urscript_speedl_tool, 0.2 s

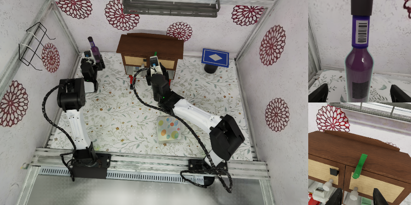R 17 640 532, -9 10 99, 98 -16 11, 41. L -370 822 750, -9 6 99, 100 -2 9, 83. Camera 935, 1 89 46, 100 -1 0

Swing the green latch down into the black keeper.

speedl(in_tool([0.002, -0.001, -0.002, 0.00, 0.00, 0.00]), a=5) # right
rq_move(145) # right
speedl(in_tool([-0.001, 0.002, -0.003, 0.01, 0.00, -0.01]), a=5) # left
rq_move(25) # left
